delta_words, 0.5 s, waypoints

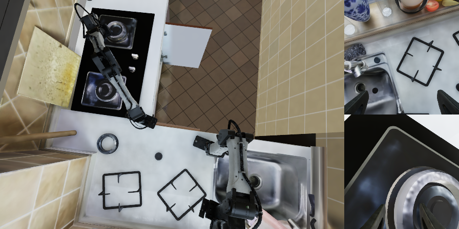R -441 1027 722, 2 76 66, 91 -28 30, 47. L 164 742 -308, -17 87 -47, -92 3 40, 94. Camera 1070, 0 99 15, 100 0 0

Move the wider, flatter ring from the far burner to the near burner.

R up 4 away 2 tipaway 0 close 47 L right 0
